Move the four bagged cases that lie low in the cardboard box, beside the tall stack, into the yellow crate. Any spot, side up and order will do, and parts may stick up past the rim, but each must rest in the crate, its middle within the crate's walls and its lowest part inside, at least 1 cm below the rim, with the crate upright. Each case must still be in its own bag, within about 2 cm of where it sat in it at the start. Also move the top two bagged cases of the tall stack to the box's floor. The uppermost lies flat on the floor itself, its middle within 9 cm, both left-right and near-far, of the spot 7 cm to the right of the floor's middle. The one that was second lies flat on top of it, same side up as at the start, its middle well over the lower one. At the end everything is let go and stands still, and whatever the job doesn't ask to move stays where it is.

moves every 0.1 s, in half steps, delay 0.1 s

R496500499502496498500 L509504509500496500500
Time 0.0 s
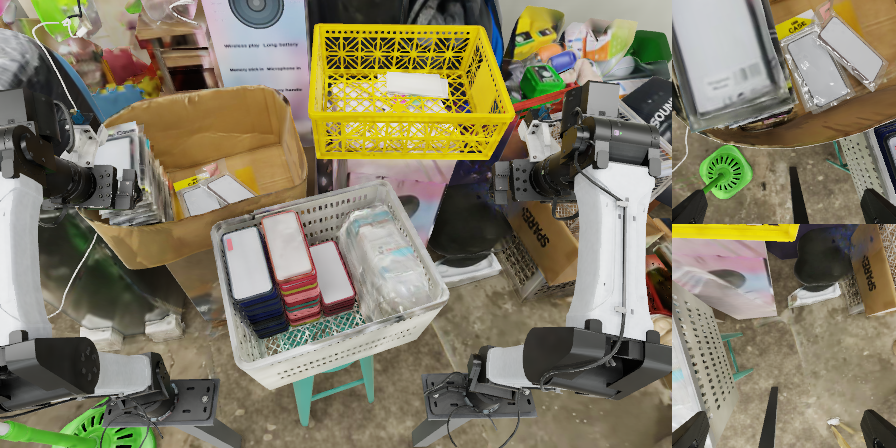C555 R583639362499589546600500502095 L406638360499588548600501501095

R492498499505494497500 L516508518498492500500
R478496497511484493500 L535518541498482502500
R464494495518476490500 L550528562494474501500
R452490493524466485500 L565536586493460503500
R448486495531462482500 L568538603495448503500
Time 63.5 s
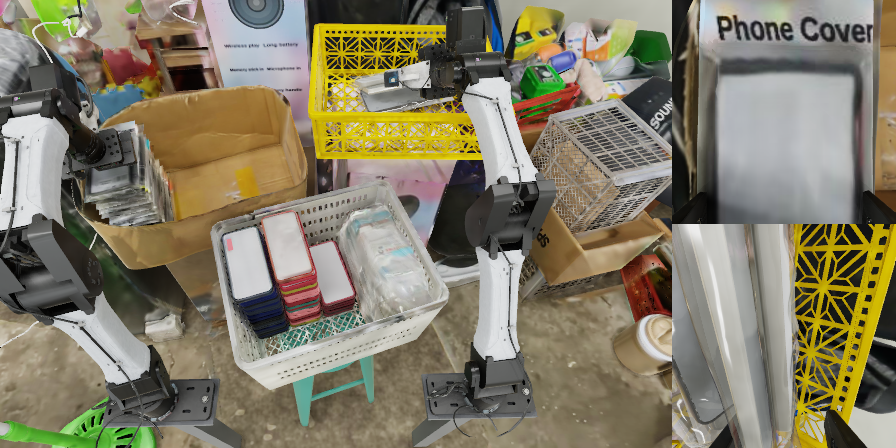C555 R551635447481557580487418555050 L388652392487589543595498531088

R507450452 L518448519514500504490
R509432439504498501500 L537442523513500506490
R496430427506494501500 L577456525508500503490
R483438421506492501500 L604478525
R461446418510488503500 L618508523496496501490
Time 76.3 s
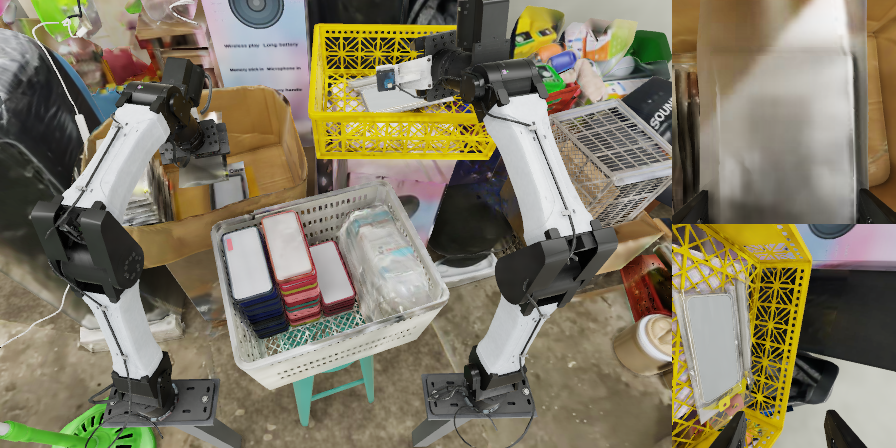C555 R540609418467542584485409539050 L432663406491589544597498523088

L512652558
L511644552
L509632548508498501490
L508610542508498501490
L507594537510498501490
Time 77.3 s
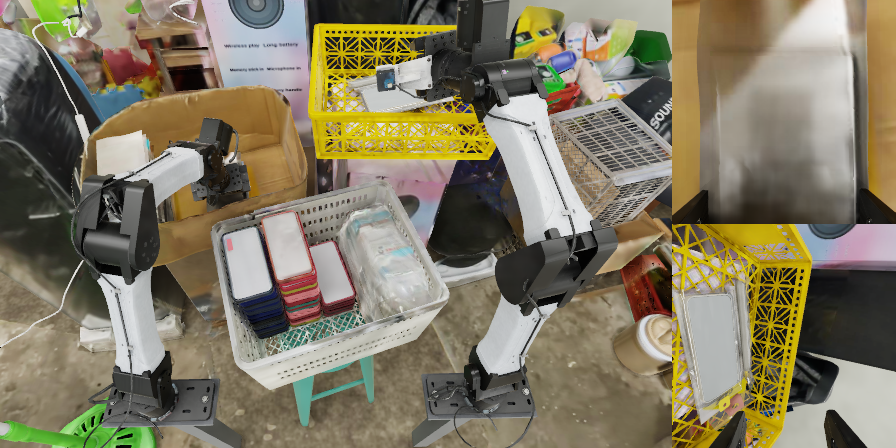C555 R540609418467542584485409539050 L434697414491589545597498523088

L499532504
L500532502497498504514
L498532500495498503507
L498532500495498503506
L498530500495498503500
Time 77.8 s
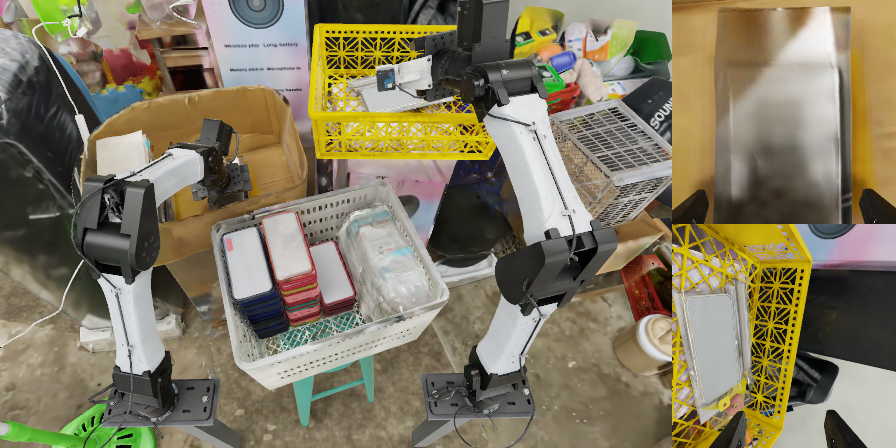C555 R540609418467542584485409539050 L434698415492588546597497523093

L498530500495498503500
L498532498493498503500
L498526498493498503500
L498520498493498503500
L499500496493498503500
L499480496493498503500
L497444493495498503500
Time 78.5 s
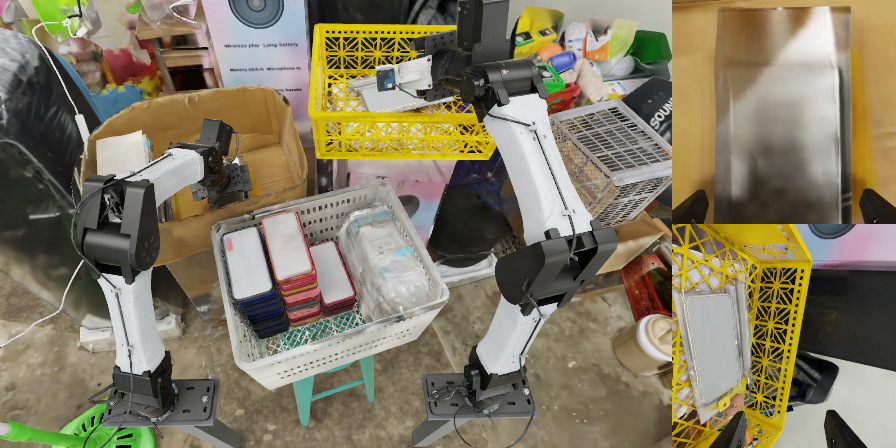C555 R540609418467542584485409539050 L434697414492589545597497523093

L497412495
L496384487
L495362481
L493366475
L492384471495498503500
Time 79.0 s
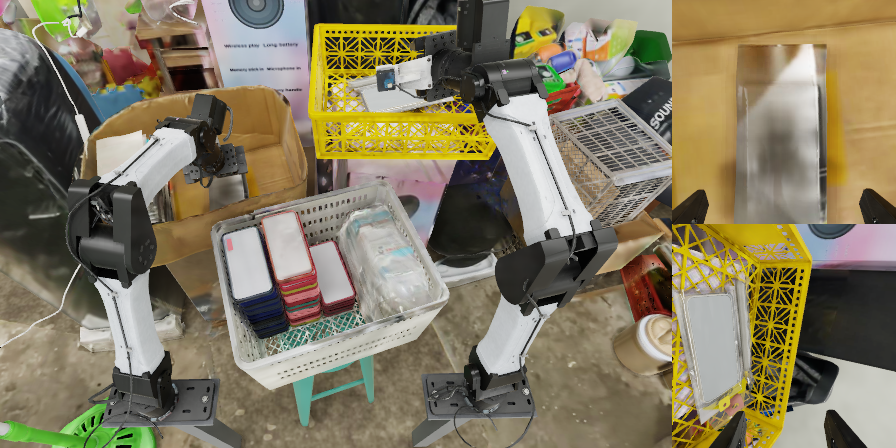C555 R540609418467542584485409539050 L434679415492588546597497523093

L493426467491498505500
L492458469487498504500
L493484475489498505500
L496492483492498503500
L497498492495498503500
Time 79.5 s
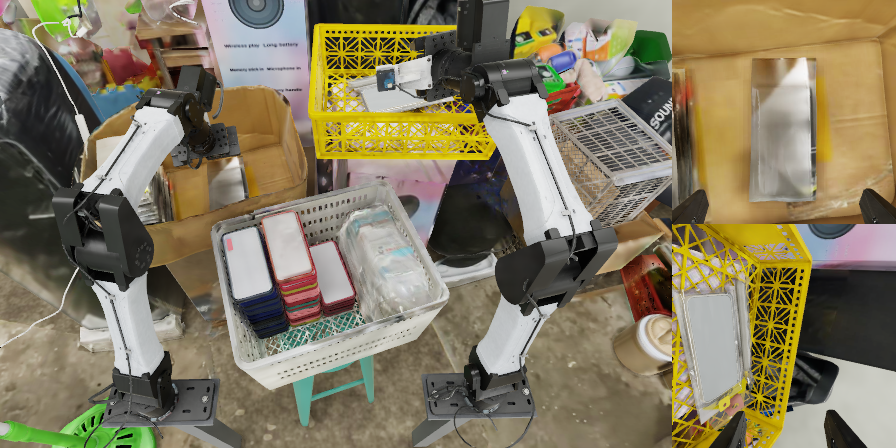C555 R540609418467542584485409539050 L433666411491589545597498523093

L499496496
L498494500
L498494502
L498494502
L498494502
L498494502
L498494502
L498494502
hold
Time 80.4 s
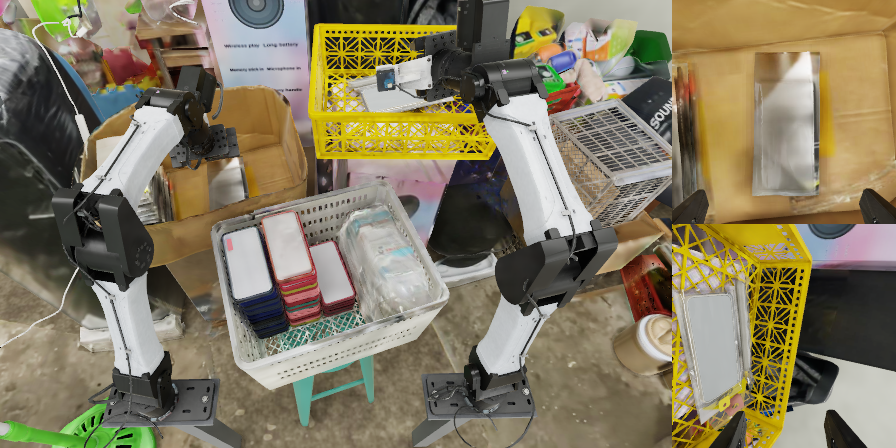C555 R540609418467542584485409539050 L433665411491589544597498524093

hold
hold
L502504500
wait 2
L500504502
hold
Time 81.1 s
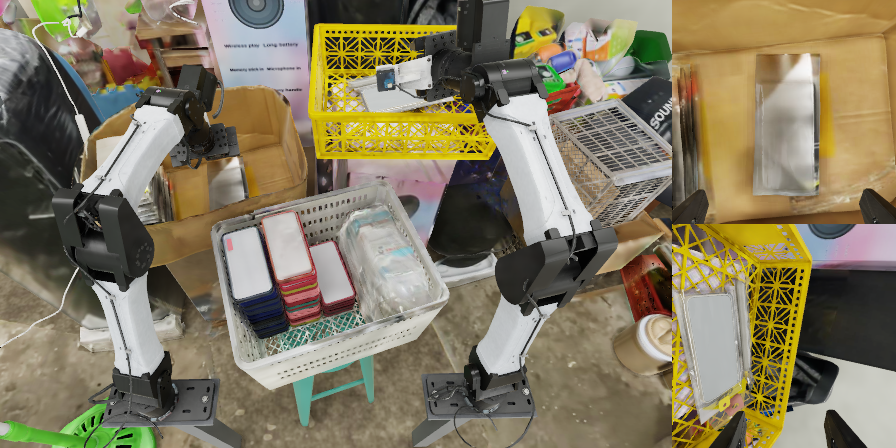C555 R540609418467542584485409539050 L433665411490589544597499524093

hold
hold
hold
hold
hold
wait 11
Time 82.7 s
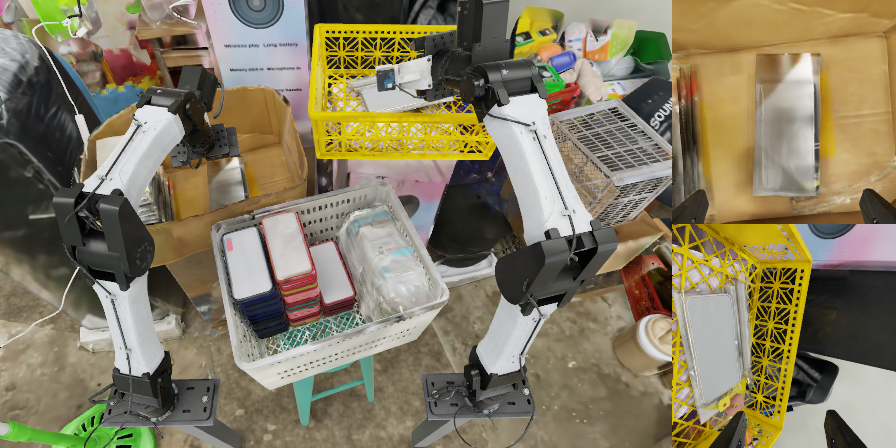C555 R540609418467542584485409539050 L433665411490589544597499524093

done
